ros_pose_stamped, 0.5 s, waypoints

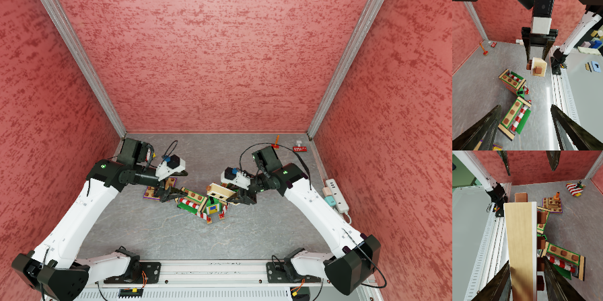R 202 -58 253, -1 79 -61, 100 -2 -5, 43. L 215 94 304, 8 -85 -52, -99 -12 4, 77. Camera -122 -36 893, 63 -1 -77, -1 -100 1
right_pose: {position: {x: 0.2023, y: -0.0579, z: 0.2534}, orientation: {x: -0.648, y: -0.621, z: -0.300, w: 0.324}}
right_gripper: {position: 0.0427}
left_pose: {position: {x: 0.2147, y: 0.0937, z: 0.3041}, orientation: {x: 0.661, y: -0.569, z: 0.354, w: 0.339}}
left_gripper: {position: 0.0766}

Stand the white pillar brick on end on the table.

right_pose: {position: {x: 0.1995, y: -0.0477, z: 0.2532}, orientation: {x: -0.628, y: -0.622, z: -0.324, w: 0.337}}
right_gripper: {position: 0.0292}
left_pose: {position: {x: 0.2020, y: 0.0655, z: 0.3152}, orientation: {x: 0.596, y: -0.593, z: 0.382, w: 0.384}}
left_gripper: {position: 0.0768}
